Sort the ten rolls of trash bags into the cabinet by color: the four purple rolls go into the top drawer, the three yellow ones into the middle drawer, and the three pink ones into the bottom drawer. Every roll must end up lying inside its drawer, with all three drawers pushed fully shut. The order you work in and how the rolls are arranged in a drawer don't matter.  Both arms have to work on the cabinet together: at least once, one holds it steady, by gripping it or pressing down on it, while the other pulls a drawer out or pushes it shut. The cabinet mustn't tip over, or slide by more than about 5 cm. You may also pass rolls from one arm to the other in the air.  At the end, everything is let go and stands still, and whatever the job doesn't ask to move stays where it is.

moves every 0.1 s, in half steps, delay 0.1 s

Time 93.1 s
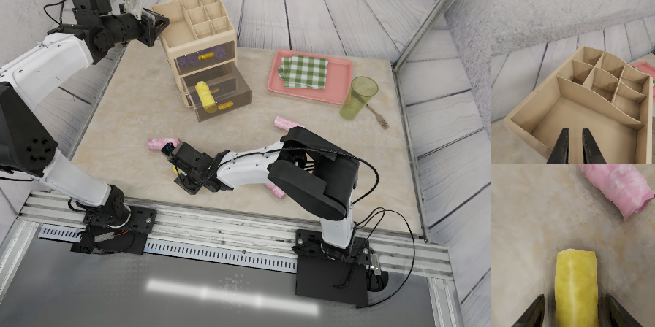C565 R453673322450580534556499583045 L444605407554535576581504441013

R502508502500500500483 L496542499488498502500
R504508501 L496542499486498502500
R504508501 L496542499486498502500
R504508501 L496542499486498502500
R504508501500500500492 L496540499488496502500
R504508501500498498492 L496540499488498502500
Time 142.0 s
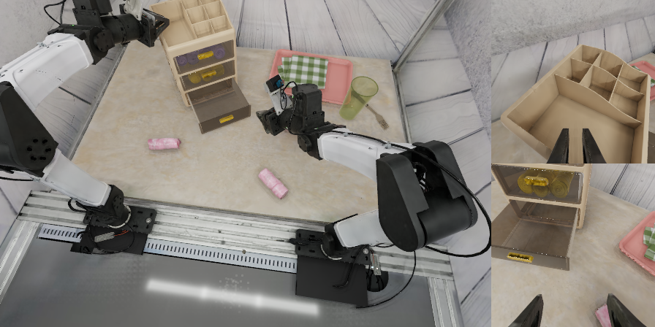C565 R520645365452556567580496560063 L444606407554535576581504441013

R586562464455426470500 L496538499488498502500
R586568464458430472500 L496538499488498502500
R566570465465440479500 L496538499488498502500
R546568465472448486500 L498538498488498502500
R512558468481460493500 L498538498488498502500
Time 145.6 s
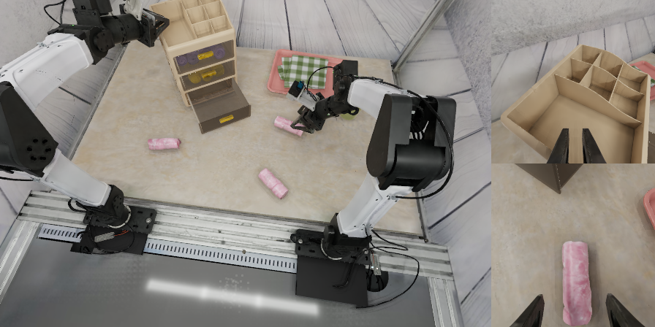C565 R540659365446579528547501588062 L444606407554535576581504441013

L496538499488498502500
L496538499488498502500
L496538499488498502500
L496538499488498502500
L496538499488498502500
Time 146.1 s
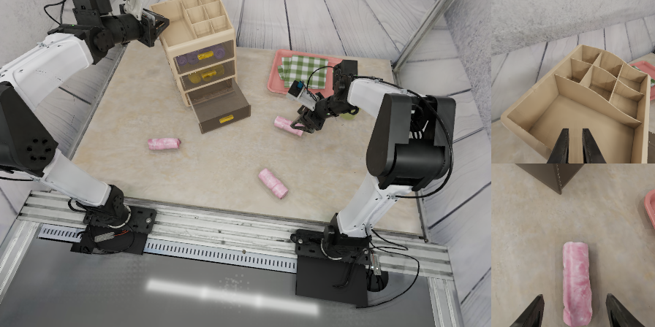C565 R540659365446579527547502588062 L444606407554535576581504441013

L498538498488498502500
L496538499488498502500
L496538499488498502500
R491512511502502500500 L496538499488498502500
R483526521 L498538498488498502500
R479552521 L498538498488498502500
R482572519500502498500 L496538499488498502500
R493568511 L496538499488498502500
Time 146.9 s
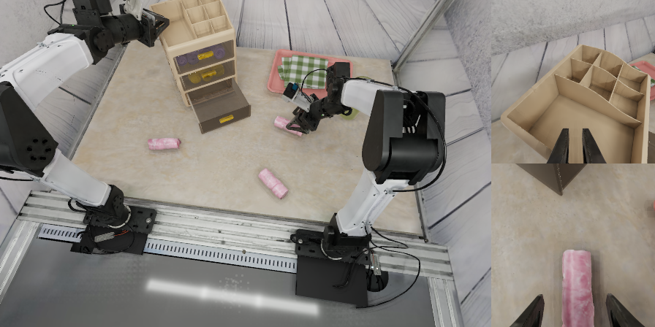C565 R536665367445579526545502589062 L444606407554535576581504441013

R500562502499506496500 L496538499488498502500
R506546499501506496500 L496538499488498502500
R506536501501506496500 L496538499488498502500
R508528501501506496466 L496538499488498502500
R508524499499506496466 L496538499488498502500
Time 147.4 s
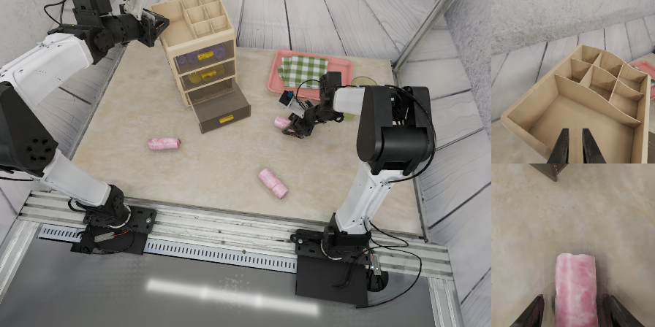C565 R535672368444579527545501589045 L444606407554535576581504441013

R507518495497504496482 L496538499488498502500
R507518495497504496500 L496538499488498502500
R509516493497504496500 L496538499488498502500
R509516493497504496500 L496538499488498502500
R507516493497504496500 L498538498488498502500
R507516493497504496492 L496538499488498502500
R509516493497504496492 L496538499488498502500
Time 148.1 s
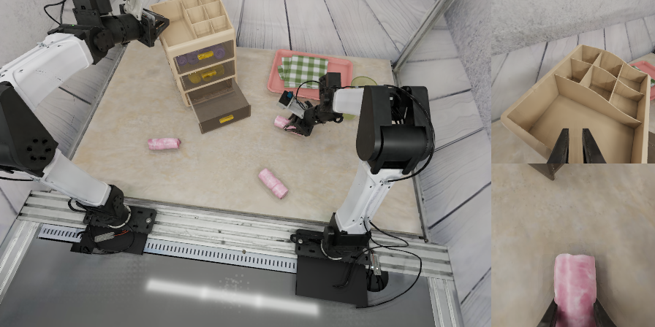C565 R535672369444579527545501589027 L444606407554535576581504441013

R509516493497504496494 L496538499488498502500
R507516493497504496495 L496538499488498502500
R507516493497504496495 L496538499488498502500
R507516493497504496505 L496538499488498502500
R509516493497504496500 L496538499488498502500
R504484499499504496500 L496538499488498502500
R501452506501506494500 L498538498488498502500
R474418500501510494500 L496538499488498502500
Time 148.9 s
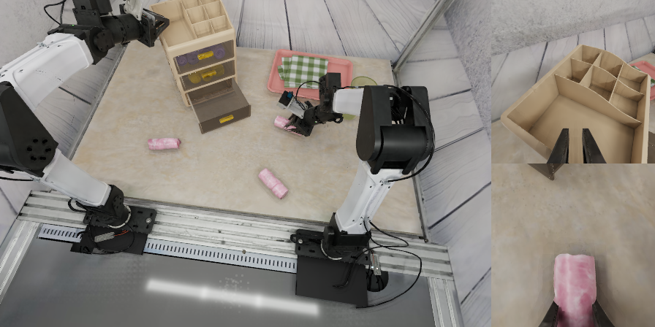C565 R535672368445579527545502589027 L444606407554535576581504441013

R449384493505516495500 L496538499488498502500
R411356496512530498500 L496538499488498502500
R391348503512546502500 L496538499488498502500
R375376517506564503500 L498538498488498502500
R372402536503578504500 L496538499488498502500
